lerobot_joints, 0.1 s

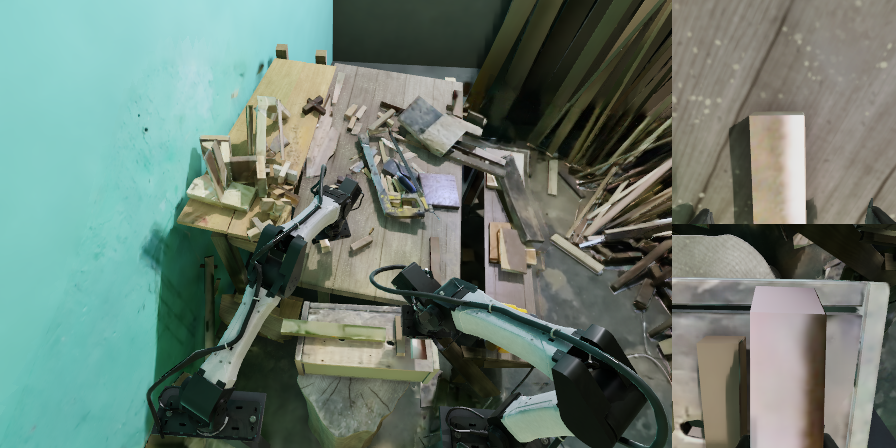R joints 42 85 49 -46 7 40, 208 -134 189, 18 2 -98, 4 -100 -1, 27. L joints -25 162 140 -61 -13 -45, 515 100 66, 21 15 -97, 36 -93 -7, 66. Camera -125 42 1076, 56 3 -83, 7 -100 1
{"right_j1.pos": 42.3, "right_j2.pos": 84.8, "right_j3.pos": 49.2, "right_j4.pos": -46.3, "right_j5.pos": 6.6, "right_j6.pos": 40.2, "right_grip.pos": 30, "left_j1.pos": -25.2, "left_j2.pos": 162.0, "left_j3.pos": 140.0, "left_j4.pos": -60.9, "left_j5.pos": -12.5, "left_j6.pos": -44.7, "left_grip.pos": 72}

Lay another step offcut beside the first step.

{"right_j1.pos": 43.5, "right_j2.pos": 84.1, "right_j3.pos": 45.8, "right_j4.pos": -43.6, "right_j5.pos": 8.1, "right_j6.pos": 43.3, "right_grip.pos": 13, "left_j1.pos": -24.4, "left_j2.pos": 164.0, "left_j3.pos": 141.0, "left_j4.pos": -59.9, "left_j5.pos": -12.2, "left_j6.pos": -43.7, "left_grip.pos": 73}
